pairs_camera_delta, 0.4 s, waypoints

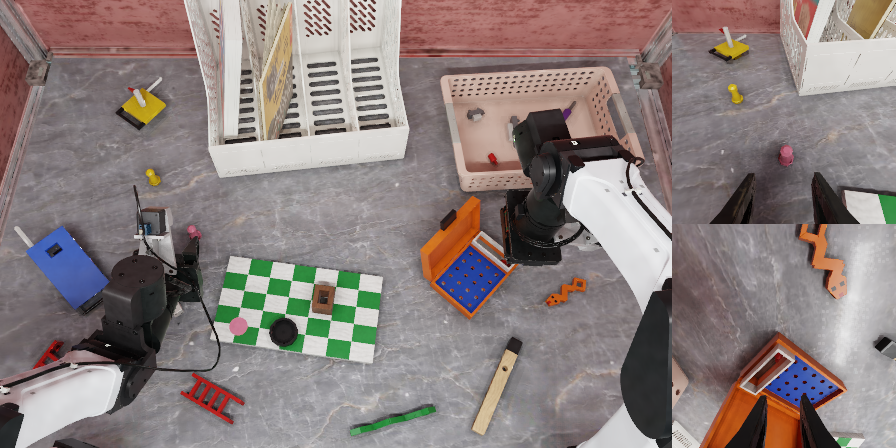R 259 38 827, -3 42 91, -4 91 -42, 25. L -235 31 848, 4 -59 80, 100 3 -3, 43. Camera 847, -1 -42 -91

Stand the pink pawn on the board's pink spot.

R: position x=+2 y=-3 z=-1 rotation rx=+0.7 ry=+0.6 rz=-0.3 grip=-1 | L: position x=+6 y=+6 z=+12 rotation rx=-1.2 ry=-0.8 rz=+0.1 grip=-1
